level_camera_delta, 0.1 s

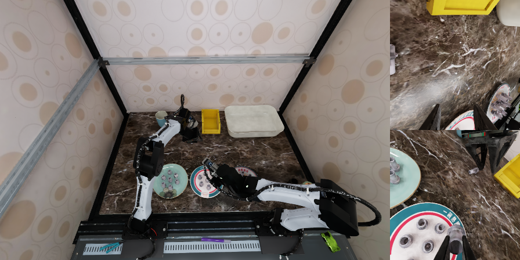R 81 746 352, -45 55 70, 65 -33 68, 14. L 21 782 545, 59 80 9, 80 -58 -13, 37. Camera 877, 0 78 62, 100 0 0

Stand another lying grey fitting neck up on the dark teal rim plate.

R522531458461496506494 L465510566543493530501
